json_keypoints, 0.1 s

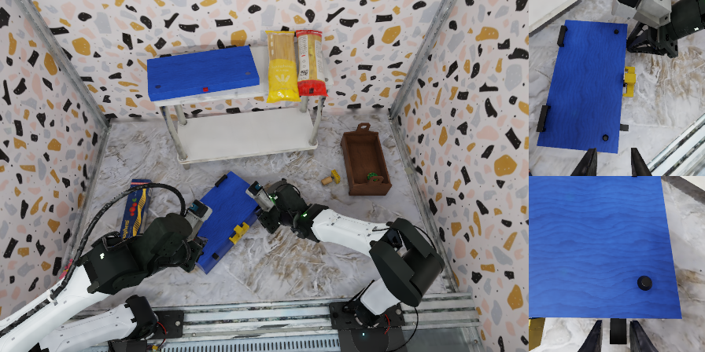R 296 -24 81, 47 51 -72, 74 -67 0, 24. L 159 131 227, 51 -39 -77, -60 -80 1, 29. Camera -121 -12 949, 53 -3 -85, -5 -100 0
{"right": {"points": [239.6, -85.3, 167.5, 279.3, -8.8, 81.1, 311.9, -38.5, 81.1]}, "left": {"points": [97.8, 177.7, 319.1, 144.4, 111.8, 227.0, 173.6, 151.1, 226.6]}}

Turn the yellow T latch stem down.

{"right": {"points": [220.4, -97.6, 189.2, 261.8, -25.0, 100.3, 293.4, -55.2, 101.2]}, "left": {"points": [97.8, 177.7, 319.2, 144.2, 111.4, 227.2, 173.8, 151.3, 226.8]}}
